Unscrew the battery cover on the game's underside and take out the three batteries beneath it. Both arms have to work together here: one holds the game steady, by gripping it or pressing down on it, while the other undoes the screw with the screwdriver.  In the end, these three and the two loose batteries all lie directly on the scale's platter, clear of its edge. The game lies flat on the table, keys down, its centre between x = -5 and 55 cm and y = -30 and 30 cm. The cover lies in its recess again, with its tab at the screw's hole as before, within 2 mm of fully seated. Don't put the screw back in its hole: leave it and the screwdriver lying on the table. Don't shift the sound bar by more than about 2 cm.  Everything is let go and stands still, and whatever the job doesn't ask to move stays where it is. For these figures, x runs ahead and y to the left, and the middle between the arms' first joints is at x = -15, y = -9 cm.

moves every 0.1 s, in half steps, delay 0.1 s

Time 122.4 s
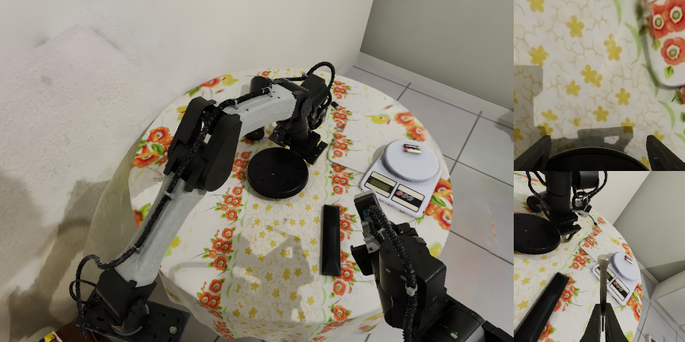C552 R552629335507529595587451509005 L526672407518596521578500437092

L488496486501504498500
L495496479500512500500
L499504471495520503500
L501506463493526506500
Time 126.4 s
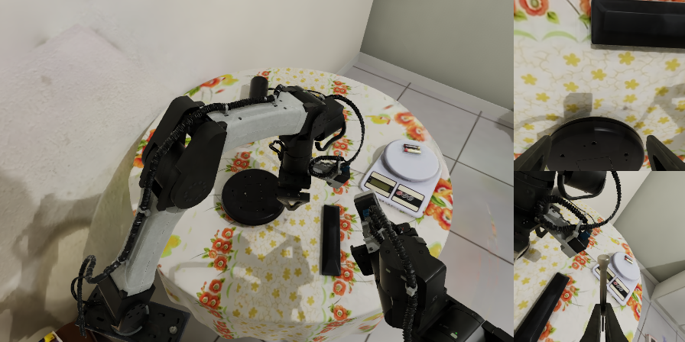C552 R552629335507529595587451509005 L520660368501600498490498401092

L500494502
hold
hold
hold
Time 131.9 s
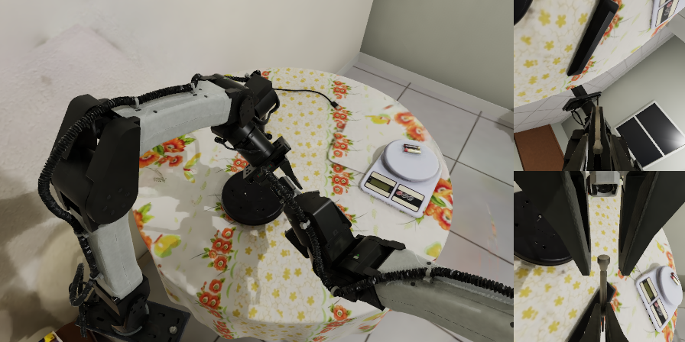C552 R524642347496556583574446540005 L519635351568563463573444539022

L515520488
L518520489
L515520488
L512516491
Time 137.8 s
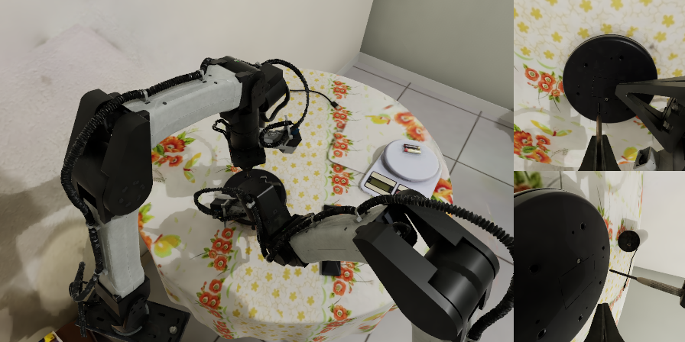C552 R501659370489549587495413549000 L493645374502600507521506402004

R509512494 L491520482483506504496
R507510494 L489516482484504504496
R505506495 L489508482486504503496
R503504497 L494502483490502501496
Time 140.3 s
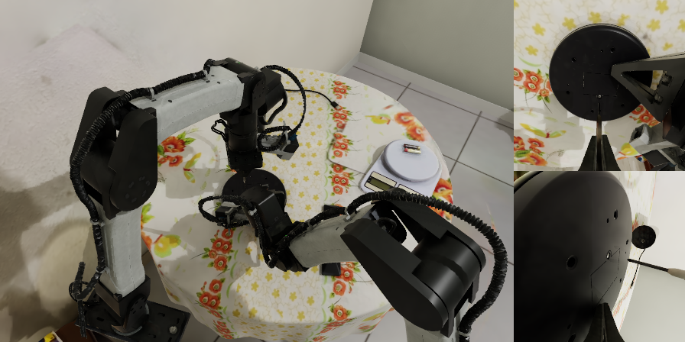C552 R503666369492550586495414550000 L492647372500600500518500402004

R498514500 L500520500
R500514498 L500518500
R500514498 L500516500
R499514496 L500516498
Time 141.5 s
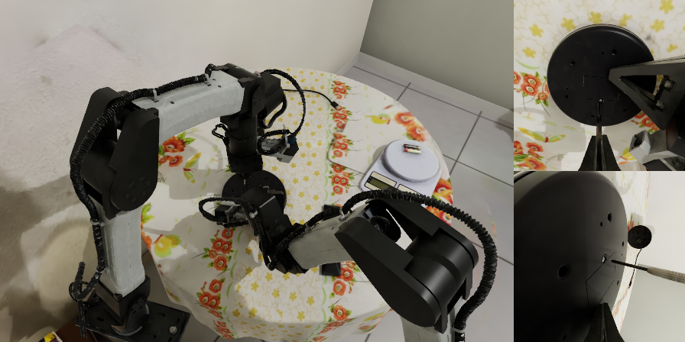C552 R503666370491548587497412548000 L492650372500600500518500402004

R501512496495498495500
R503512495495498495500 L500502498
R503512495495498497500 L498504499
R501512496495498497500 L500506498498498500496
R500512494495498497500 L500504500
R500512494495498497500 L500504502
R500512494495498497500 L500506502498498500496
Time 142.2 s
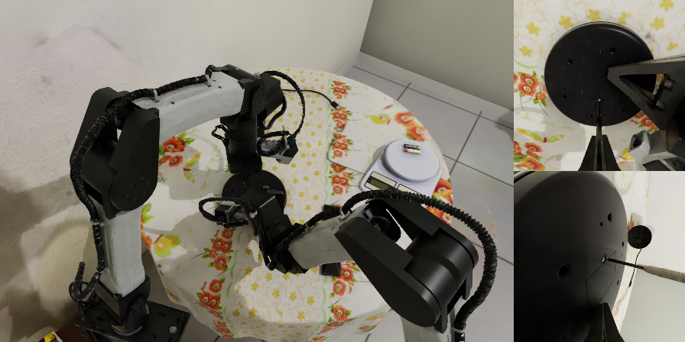C552 R503666370491548587497412548000 L491651371500600499518499402004

R501512496495498497500 L500508502
R500512494495498497500 L500508502
R501512496495498497500 L500506502
R500512494495498497500 L500504502
R500512494495498495500 L500504500
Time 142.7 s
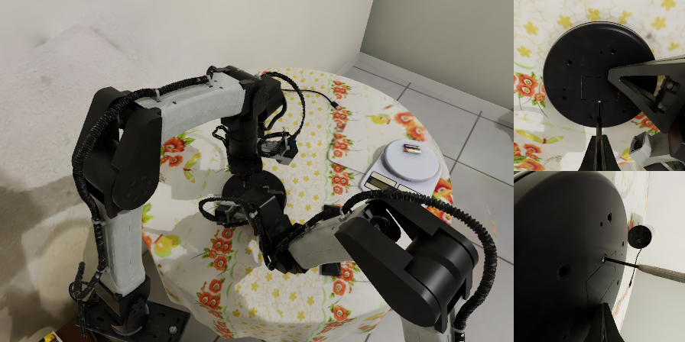C552 R503666370491548587497412548000 L491651371500600499518499402004

R500512494495498497500
R501512496495498497500
R503512495495498497500
R500512494495498497500
R500512494495498497500
R500512494495498497500
R501512496495498497500
R500512494495498497500
R500512494495498497500
R500512494495498497500 L500508500
R501512496495498497500 L502514500
R501512496495498497500 L500520500
R500512494495498497500 L500526498
R500512494495498497500 L500530498
R500512494495498495500 L500534498
R501512496495498497500 L500538500
R501512496495498497500 L500542500
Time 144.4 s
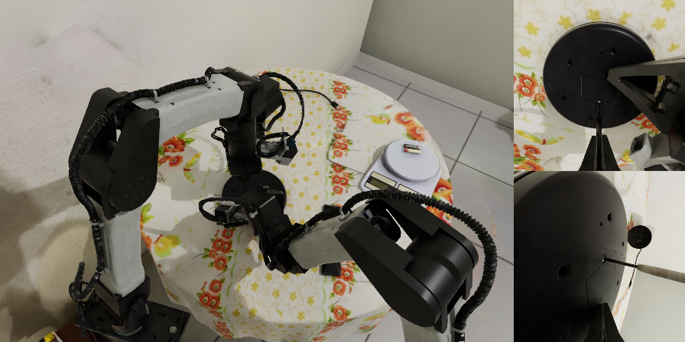C552 R503666370491548587497412548000 L491651371501600500518500402004

R501512496495498497500 L500546500495500503496
R500512494495498497500 L500548500495480503496
R500512494495498495500 L500550500495458503496
R500512494495498497500 L502552500495440503496
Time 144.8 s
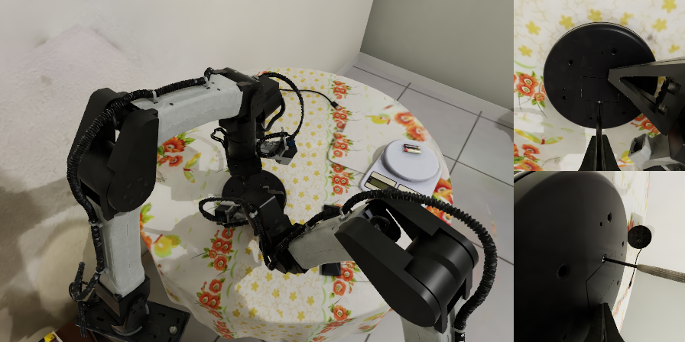C552 R503666370491548587497412548000 L491652371501600500524500403004

R500512494495498495500 L502552501495430503496
R501512496495498495500 L502554501495426503496
R501512496495498497500 L502556501495424503496
R503512495495498495500 L502558501493422504496
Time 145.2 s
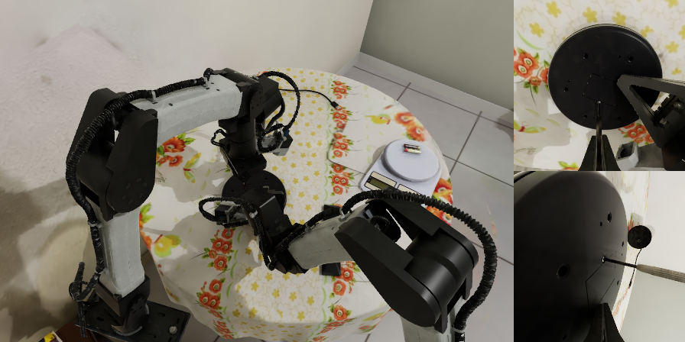C552 R503666370491548587497412548000 L491652371502600501551500414004

R500512494495498495500 L502560501493422504496
R500512494495498497500 L502560501493422504496
R500512494495498495500 L502562500493422504496
R501512496495498495500 L502564500493422504496
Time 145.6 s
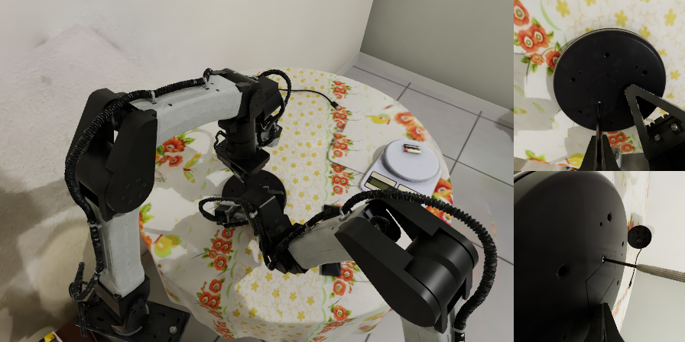C552 R503666370491548587497412548000 L491652371502600501578499438004

R501512496495498497500 L502564500493420506496
R503512495495498497500 L502566501493420506496
R501512496495498497500 L502566500493420506496
R500512494495498495500 L502566500493442506496
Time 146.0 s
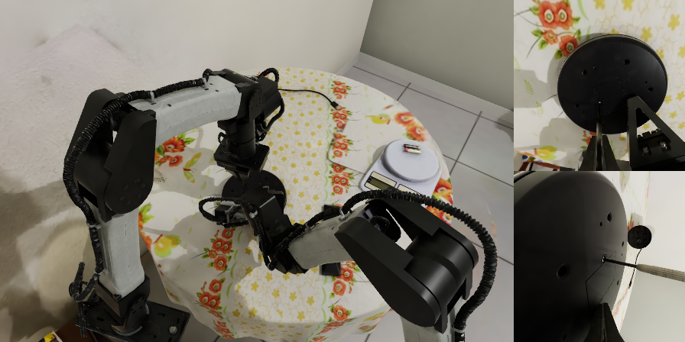C552 R503666370491548587497412548000 L491652371503600501595498470004

R500512494495498495500 L502568500493464506496
R500512494495498495500 L502568500493482506496
R501512496495498497500 L502568500493490506496
R501512496495498495500 L500500500500500500496
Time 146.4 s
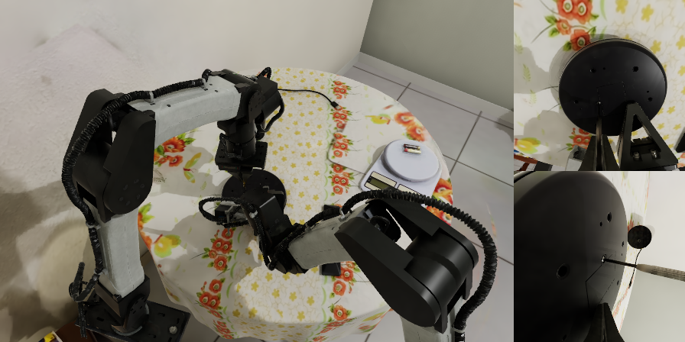C552 R503666370491548587497412548000 L491652371503600502599497488004

R501512496495498495500 L500500500500500500496
R500512494495498495500 L500502498
R500512494495498495500 L500502498
R501512496495498497500 L500500498
R503512495495498497500 L500498498
R501512496495498495500 L500496498
R500512494495498495500 L500494500
R500512494495498497500 L500492500
R501512496495498497500 L500490498
R501512496495498497500 L500488498
R500512494495498495500 L500488498
R500512494495498495500 L500488498
R500512494495498497500 L500488498
R501512496495498497500 L500488498
R503512495495498495500 L500488498
R501512496495498495500 L500488498
R500512494495498497500 L500488498
R500512494495498497500 L500488498
R500512494495498495500 L500488498
R501512496495498497500 L500484498
R501512496495498495500 L500480498
R501512496495498497500 L500476498
R500512494495498497500 L500474498
R500512494495498497500 L500464498
R500512494495498497500 L500456498
R501512496495498497500 L500448500
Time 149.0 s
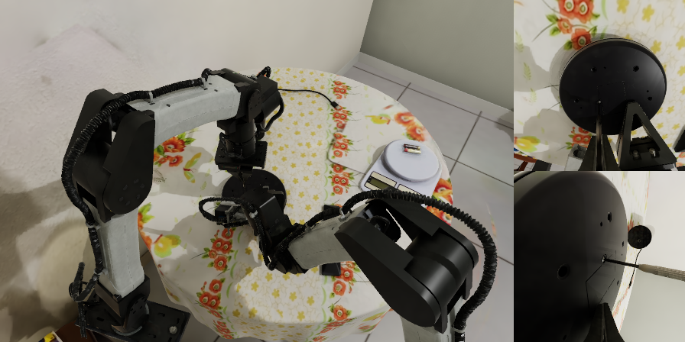C552 R503666370491548587497412548000 L491650371503600501599497489004

R501512496495498497500 L500446498
R500512494495498495500 L497456497
R500512494495498495500 L497466495
R500512494495498497500 L496474493
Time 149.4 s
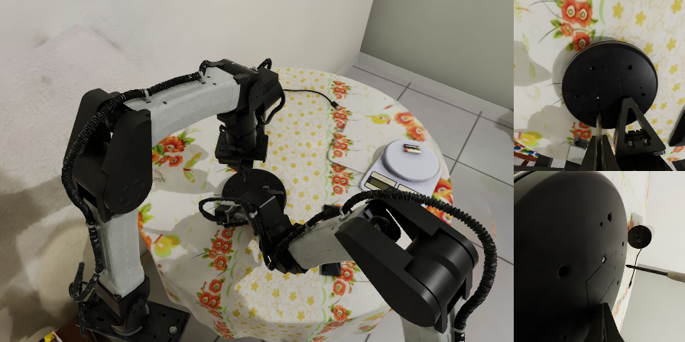C552 R503666370491548587497412548000 L491647372503600502599497489004

R501512496495498497500 L497474497
R501512496495498497500 L500474498
R501512496495498497500 L500474498
R500512494495498497500 L500478498
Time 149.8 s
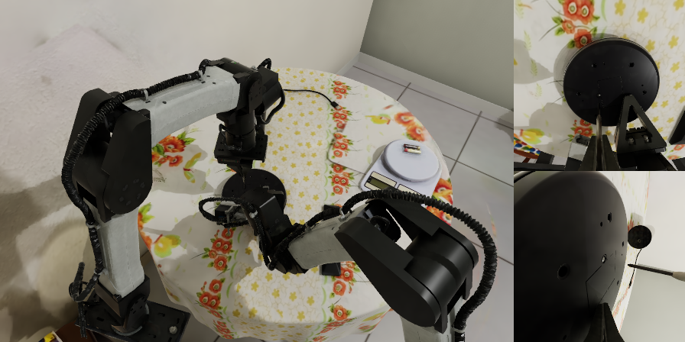C552 R503666370491548587497412548000 L491646371503600501599497489005

R500512494495498497500 L500486498
R500512494495498495500 L499490496
R501512496495498495500 L500492500
R500512494495498497500 L500494500
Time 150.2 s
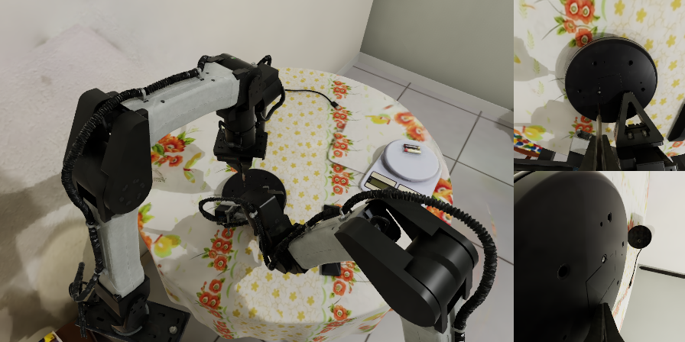C552 R503666370491548587497412548000 L491644371502600501599498489005

R501512496495498497500 L502494501
R501512496495498497500 L502496501
R501512496495498497500 L502496501
R500512494495498497500 L500496502
R500512494495498497500 L502496501
R500512494495498497500 L502496501
R500512494495498495500 L502496501
R500512494495498497500 L502496501
R501512496495498497500 L502496501
R501512496495498497500 L502496501
R500512494495498497500
R500512494495498495500
R500512494495498497500
R501512496495498497500
R501512496495498497500
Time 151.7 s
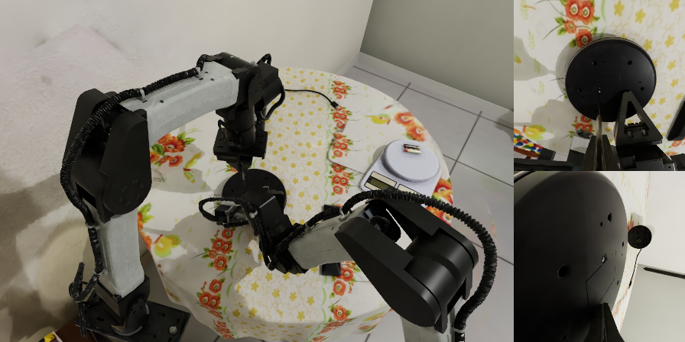C552 R503666370491548587497412548000 L491644371503600501599497489005

R501512496495498497500
R500512494495498497500
R500512494495498497500 L500508502500514502495
R500512494495498495500 L503514503500528502496
R500512494495498497500 L503520505499540502496
R501512496495498497500 L504524507499544504496
R501512496495498497500 L503526505499536504496
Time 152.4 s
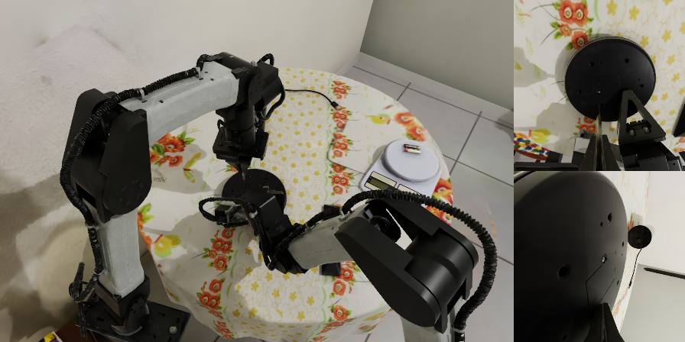C552 R503666370491548587497412548000 L491644371503600501598497478005

R501512496495498497500 L503530505497524505496
R500512494495498497500 L501536506497514505496
R500512494495498497500 L501540504497510505496
R500512494495498497500 L500544502495506505496
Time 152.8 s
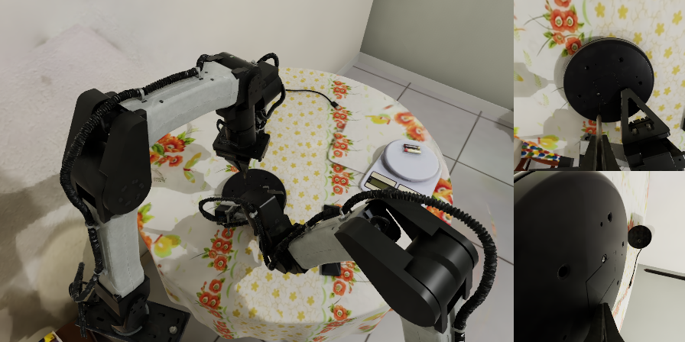C552 R503666370491548587497412548000 L492644372504600503595497468005

R500512494495498497500 L498544499493504506496
R501512496495498497500 L495544497493504506496
R500512494495498495500 L495542495492504508496
R500512494495498495500 L495540495492504508496
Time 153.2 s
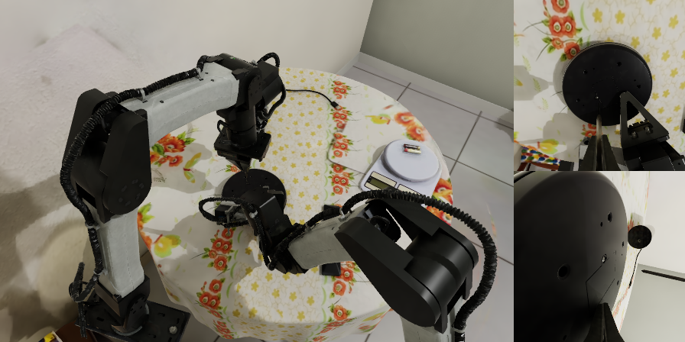C552 R503666370491548587497412548000 L492644373505600504594497467005

R500512494495498497500 L495538495492504508496
R503512495495498497500 L495538495492504508496
R503512495495498495500 L495536495493502506496
R501512496495498497500 L495526495495502505496
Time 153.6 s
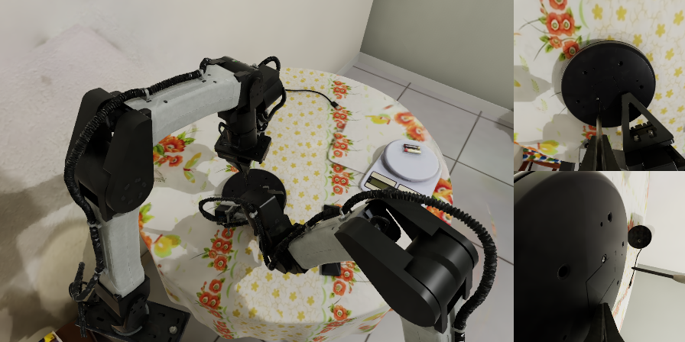C552 R503666370491548587497412548000 L492647372503600502594498466005

R500512494495498497500 L498510499
R500512494495498495500
R500512494495498497500
R500512494495498497500
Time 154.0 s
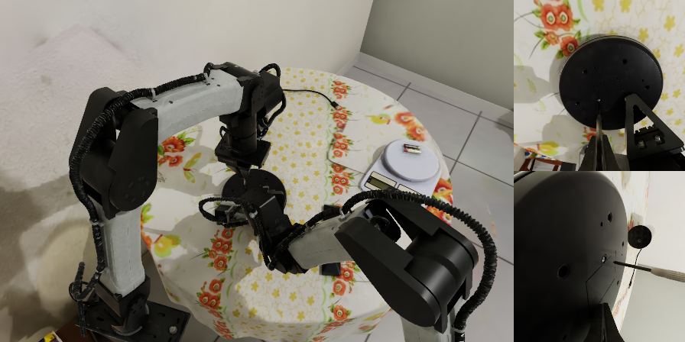C552 R503666370491548587497412548000 L492649372502600500594498466005

R501512496495498497500 L500500502
R501512496495498497500 L501500504
R501512496495498497500
R500512494495498497500
R500512494495498497500 L501496504
R500512494495498495500 L501496504
R500512494495498497500 L503496503
R501512496495498497500 L503496503
R501512496495498497500 L502496501
R500512494495498497500 L501496504
R500512494495498497500 L502496501
R500512494495498497500 L502496501
R500512494495498495500
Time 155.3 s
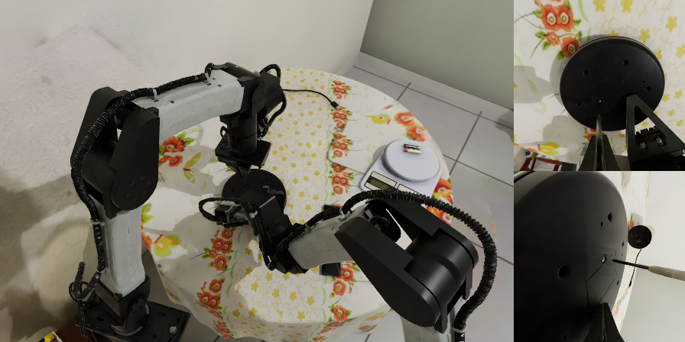C552 R503666370491548587497412548000 L492650372501600500594499465005

R500512494495498497500
R501512496495498497500
R501512496495498497500
R501512496495498497500 L500502500
R500512494495498495500
R500512494495498497500 L500504500
R500512494495498497500 L500504500498500500496
R501512496495498497500 L500506500
R501512496495498497500 L500508498
R501512496495498495500 L498508499
R500512494495498497500 L498508499497500503495
R500512494495498497500 L500510498
R500512494495498497500 L498510499
R500512494495498497500 L497506497
R501512496495498497500 L497504497
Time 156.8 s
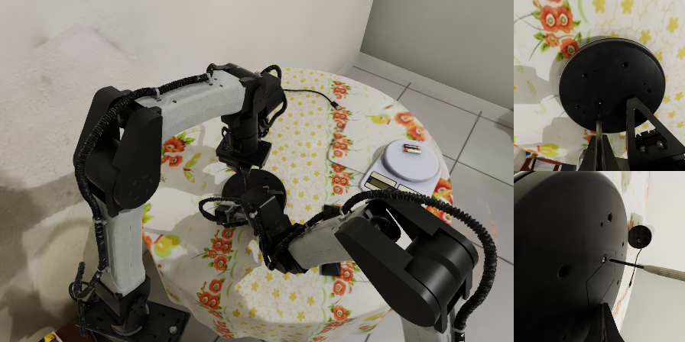C552 R503666370492548587497412548000 L492650373501600500594499465005

R501512496495498497500 L497504497
R500512494495498497500 L497504497
R500512494495498497500 L497504497
R500512494495498497500 L497504497
R501512496495498495500 L500504498
R500512494495498495500 L499504496
R501512496495498497500 L500502498
R501512496495498497500 L500500498
R501512496495498495500
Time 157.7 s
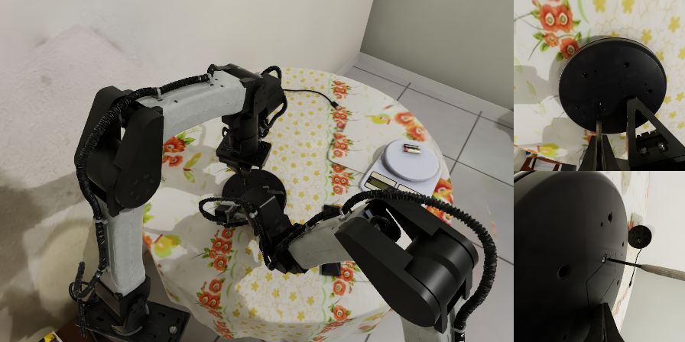C552 R503666370492548587497412548000 L492651373500600499594499465005

R500512494495498497500 L500498498
R500512494495498497500 L500496498
R501512496495498497500 L498494499500500498495
R501512496495498497500 L500490498
R500512494495498497500 L500490498501500498495
R500512494495498497500 L500486498
R500512494495498497500 L499488496
R501512496495498497500 L501488496
R501512496495498497500 L500488494
R500512494495498497500 L502488491
R500512494495498497500 L502488491
R500512494495498497500 L500488494
R500512494495498497500 L499488494
R500512494495498497500 L497488495
R501512496495498497500 L497488495
R501512496495498497500 L497488495
R501512496495498497500 L499490494
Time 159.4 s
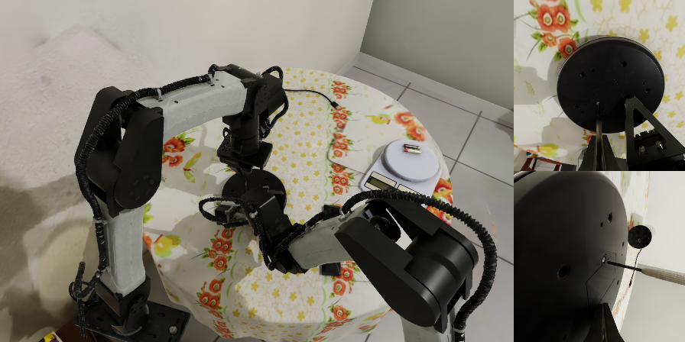C552 R503666370492548587497412548000 L492650372501600500594499465005

R500512494495498497500 L497494495
R500512494495498497500 L497500495
R500512494495498497500 L499504494
R500512494495498497500 L499504496
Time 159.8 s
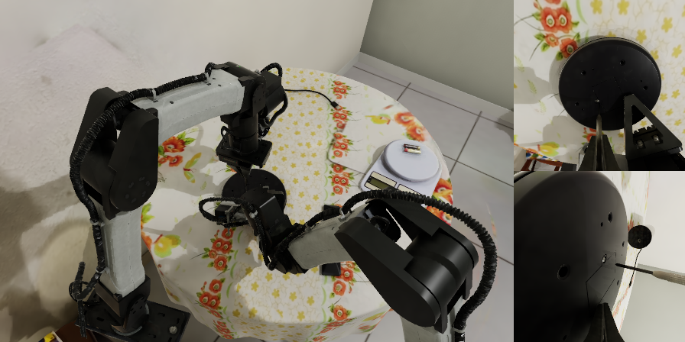C552 R503666370492548587497412548000 L492649372502600501594499465005

R500512494495498497500
R500512494495498497500
R501512496495498497500
R501512496495498497500 L500500502
R500512494495498495500 L499500502
R500512494495498497500 L497500505
R500512494495498497500 L497500505
R501512496495498497500 L498500507
R501512496495498497500 L499500504
R501512496495498497500 L499500504
R500512494495498497500 L499500504
R500512494495498497500 L499500504
R500512494495498497500 L499500504
R501512496495498497500 L501500504
R500512494495498497500 L501500504
R500512494495498497500 L501500504
R500512494495498497500 L501500504
R501512496495498497500
R501512496495498497500
R500512494495498497500
R500512494495498497500
R500512494495498497500
R501512496495498497500
R500512494495498497500
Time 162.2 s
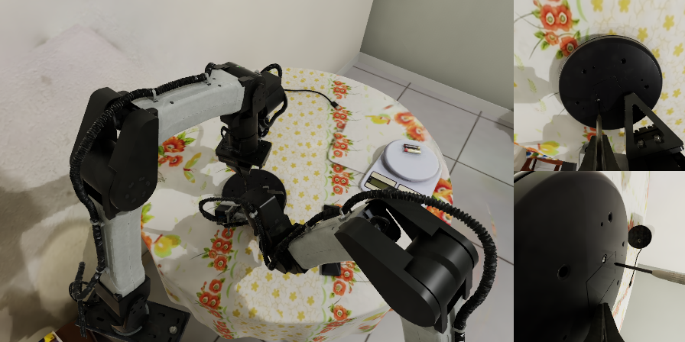C552 R503666370492548587497412548000 L492649372501600500594499465005

R500512494495498497500
R500512494495498497500
R501512496495498497500
R501512496495498497500
R500512494495498497500
R500512494495498497500
R500512494495498497500 L500504500
R501512496495498497500 L500504500
R500512494495498497500 L500506500
R500512494495498497500 L500506500
R500512494495498497500 L500508500
R501512496495498497500 L500508500499500502496
R501512496495498497500 L500510500
R500512494495498497500 L500510500
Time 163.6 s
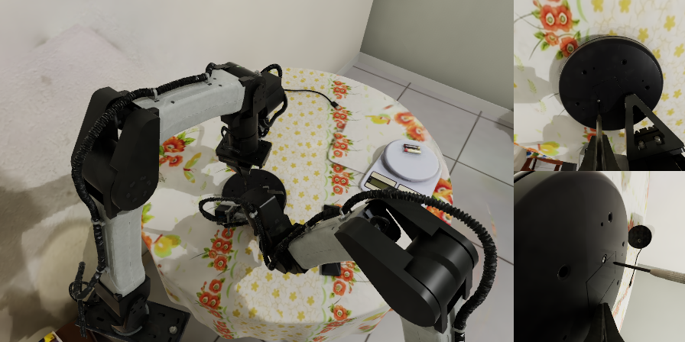C552 R503666370492548587497412548000 L492650372501600499594499465005

R500512494495498497500 L500506500
R500512494495498497500 L500506500
R500512494495498497500 L500506498498500500496
R500512494495498497500 L500508500
R501512496495498497500 L500508500
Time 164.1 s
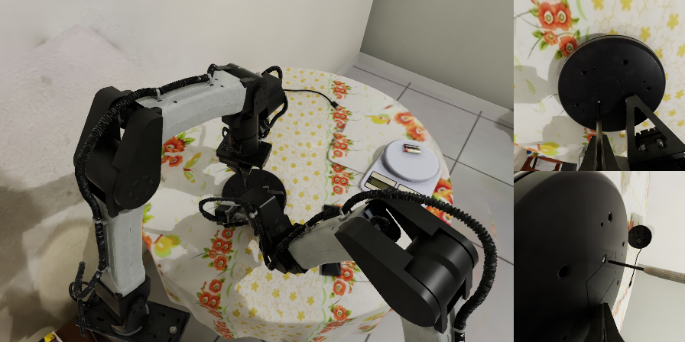C552 R503666370492548587497412548000 L492651372500600499594499465004

R501512496495498497500 L500506500
R501512496495498497500
R500512494495498497500
R500512494495498497500
R500512494495498497500
R500512494495498497500
R500512494495498497500
R500512494495498497500 L500502498
R501512496495498497500 L500508498
R501512496495498497500 L500514498
R501512496495498497500 L500520498
R500512494495498495500 L500524498
R500512494495498495500 L499530496
R500512494495498495500 L499536496
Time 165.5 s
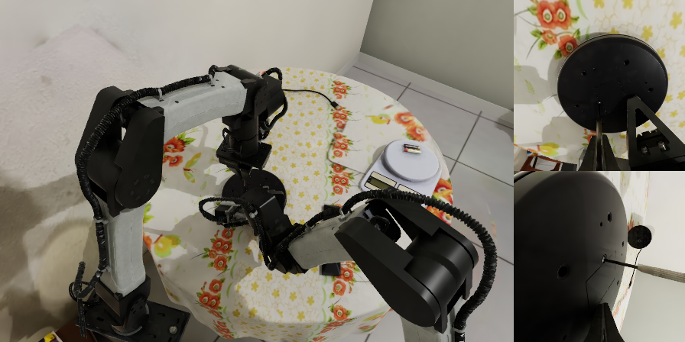C552 R503666370491548587497412548000 L492651372500600498594499465004

R501512496495498495500 L499540496
R503512495495498495500 L499546496
R503512495495498495500 L499550496
R501512496495498495500 L500554498497478503496
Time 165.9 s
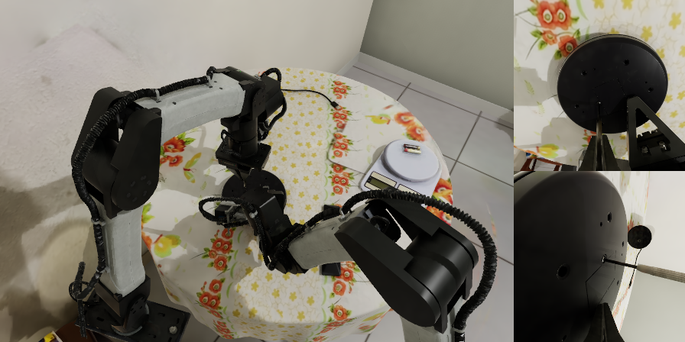C552 R503666370491548587497412548000 L492652372501600500594499465004

R500512494495498497500 L500558498495456503496
R500512494495498495500 L500560498495438503496
R500512494495498495500 L500564498495426503496
R501512496495498495500 L500566498495420503496
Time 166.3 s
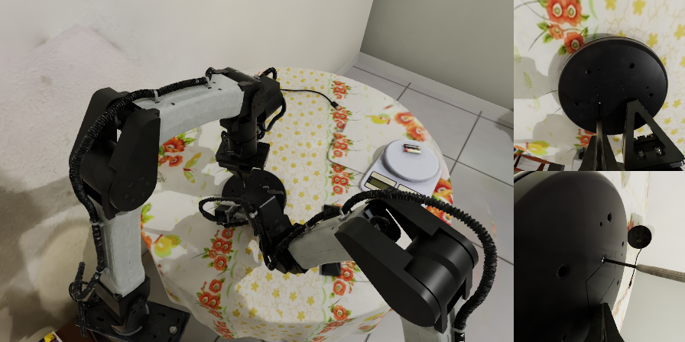C552 R503666370491548587497412548000 L491652372501600500598499480005

R503512495495498495500 L502566500495418503496
R503512495495498495500 L502566500495438503496
R501512496495498495500 L502568500495458503496
R500512494495498497500 L502572500495476503496
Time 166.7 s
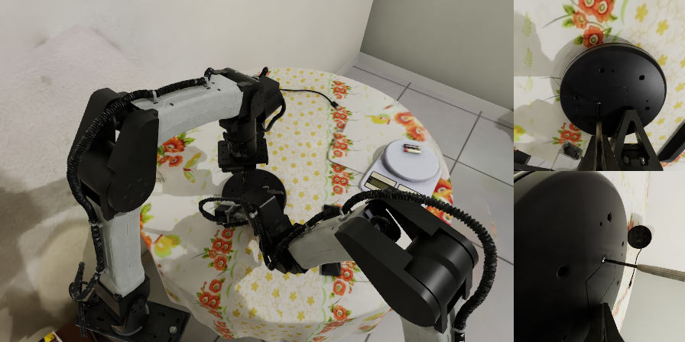C552 R503666370491548587497412548000 L491651372502600501599498513005

R500512494495498495500 L502574500495484503496
R500512494495498495500 L500500500500500500496
R501512496495498495500
R503512495495498495500 L498504499
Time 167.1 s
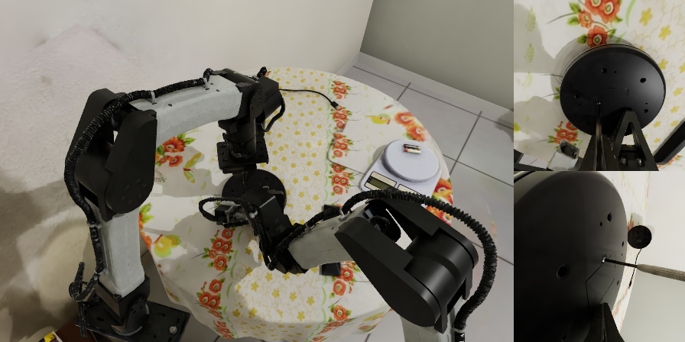C552 R503666370491548587497412548000 L491651371502600502599497516005

R503512495495498495500
R500512494495498495500
R500512494495498495500
R501512496495498495500
R503512495495498495500
R503512495495498497500
R500512494495498497500
R500512494495498495500
R500512494495498495500
R501512496495498495500
R501512496495498495500
R501512496495498495500 L500510500
R501512496495498497500 L500516500
R501512496495498495500 L500522500
R500512494495498495500 L500528500
R500512494495498495500 L500534500
R501512496495498495500 L500540498
R503512495495498495500 L500544498
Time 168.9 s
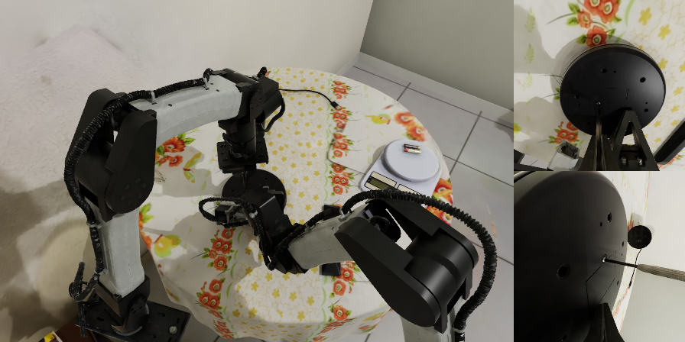C552 R503666370491548587497412548000 L491651371502600502599497515005

R501512496495498495500 L500548498
R501512496495498495500 L500554500
R500512494495498495500 L500556500496474501496
R500512494495498495500 L500560500494450501496
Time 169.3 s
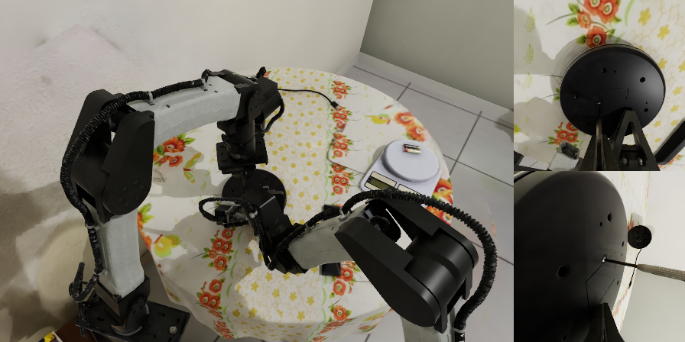C552 R503666370491548587497412548000 L491651371503600503599496516004

R501512496495498495500 L500564500494428501496
R503512495495498495500 L500566500494416500496
R503512495495498495500 L500566502494408500496
R500512494495498495500 L503566503494406500496
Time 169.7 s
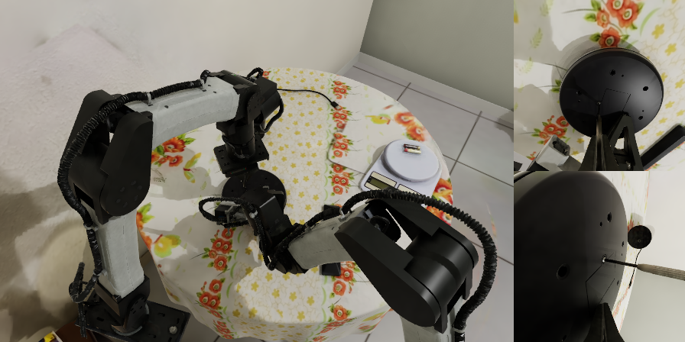C552 R503666370491548587497412548000 L491651371504600504589495546004

R500512494495498495500 L503568503492406500496
R501512496495498495500 L503572503492406500496
R503512495495498495500 L503574503492404500496
R503512495495498495500 L502576501492404500496
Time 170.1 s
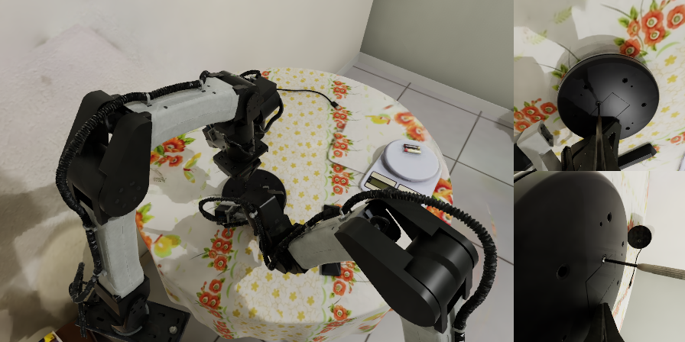C552 R503666370491548587497412548000 L491651371504600504567494574004

R500512494495498495500 L502576501492428502496
R500512494495498495500 L503576503492452502496
R500512494495498495500 L503578503493472504496
R503512495495498495500 L503580503493482504496
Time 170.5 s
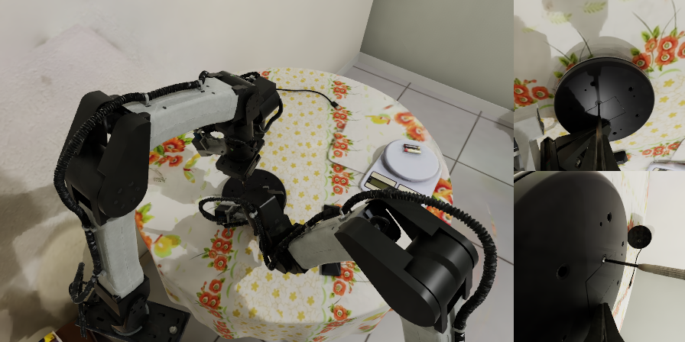C552 R503666370491548587497412548000 L491651371504600505541494591004

R503512495495498495500 L500500500500500500496
R503512495495498495500 L500500500500500500496
R500512494495498495500 L498504499
R500512494495498495500 L500502500
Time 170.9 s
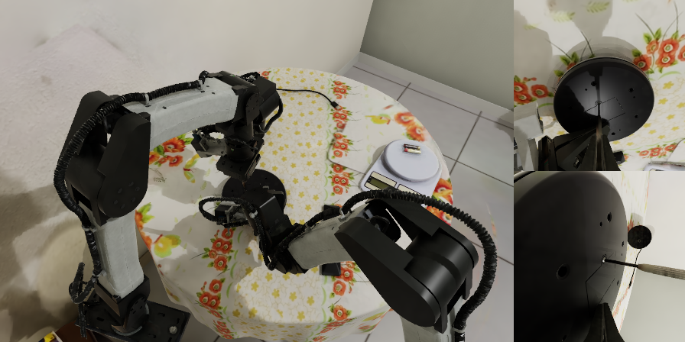C552 R503666370491548587497412548000 L491651371504600505540494592004

R500512494495498495500 L500500498
R503512495495498495500
R503512495495498495500
R503512495495498495500
R500512494495498495500
R500512494495498495500
R500512494495498495500
R503512495495498495500
R503512495495498495500
R503512495495498495500
R500512494495498495500
R500512494495498495500 L500496498
R500512494495498495500 L500494498
R503512495495498497500 L500488498
R503512495495498495500 L500484498
R501512496495498495500 L500476498
R500512494495498495500 L500468498
R500512494495498495500 L497464497
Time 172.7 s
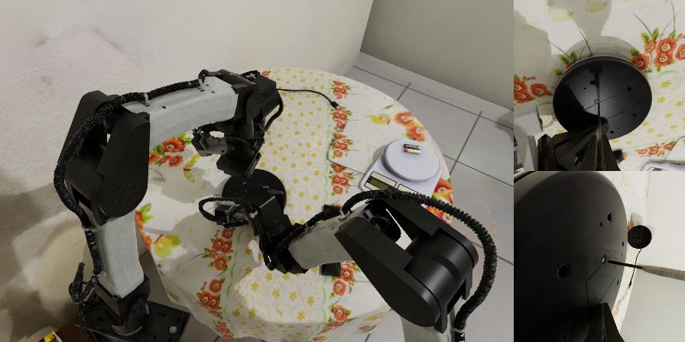C552 R503666370491548587497412548000 L491650372505600506540493592004

R501512496495498497500 L494462493
R501512496495498495500 L494472491
R501512496495498495500 L493480489
R500512494495498495500 L493488489
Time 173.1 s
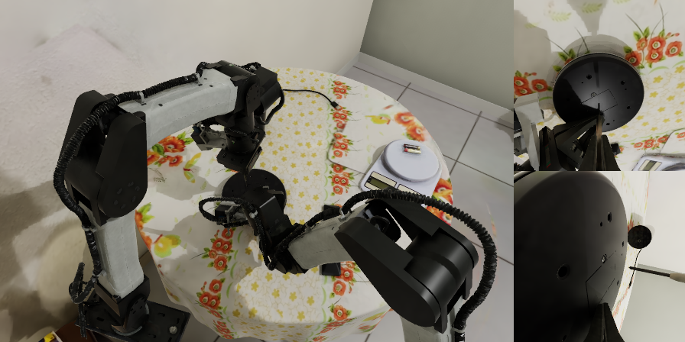C552 R503666370491548587497412548000 L491646372505600506540493592004

R501512496495498495500 L494488491
R501512496495498495500 L494488493
R503512495495498495500 L496488493
R500512494495498495500 L497490495
